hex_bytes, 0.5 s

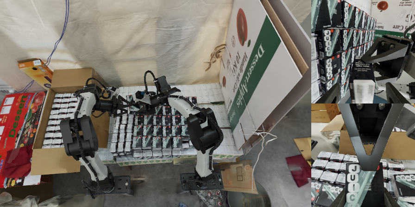R -95 808 423, -88 45 -15, -16 3 99, 46. L -141 796 420, 90 43 11, 42 -90 11, 65. Camera 967, 0 87 49, 100 0 0

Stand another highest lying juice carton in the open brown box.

8008008008008008009127BF7FF82D7FB8017F6A08
